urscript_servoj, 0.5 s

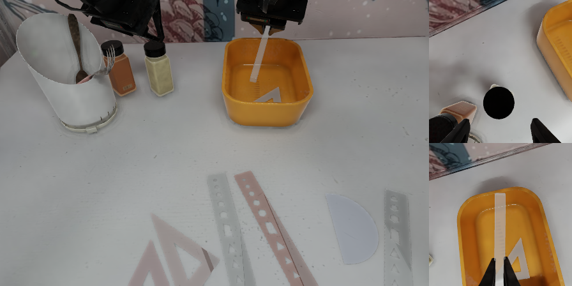R joints 31 130 123 -53 21 41, 510 -73 141, 57 -5 -82, -25 -96 -11, 10. L joints -14 117 102 -41 9 12, 505 151 141, 49 -29 -82, -50 -87 1, 62. Camera 8 18 360, 70 2 -71, 0 -100 -3
servoj([0.5329, 2.2698, 2.1537, -0.9229, 0.3580, 0.7136]) # right
rq_move(227) # right
servoj([-0.2512, 2.0447, 1.7764, -0.7069, 0.1649, 0.2164]) # left
rq_move(77) # left

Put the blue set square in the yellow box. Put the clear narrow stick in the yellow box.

servoj([0.5049, 2.4504, 2.3009, -0.9722, 0.3239, 0.6853]) # right
rq_move(255) # right
rq_move(76) # left
